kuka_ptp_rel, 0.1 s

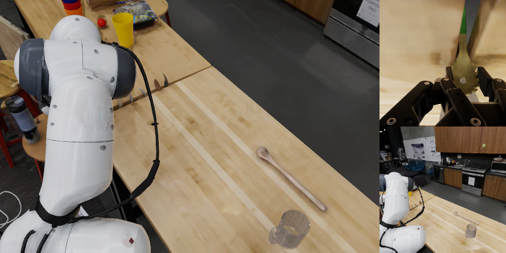R joints 42 45 25 -100 -73 126 124, 383 557 26, 55 -12 -83, 20 98 -1, 39. Camera -12 -292 919, 46 47 -75, 71 -71 0

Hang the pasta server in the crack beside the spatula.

GRIP(8.3)
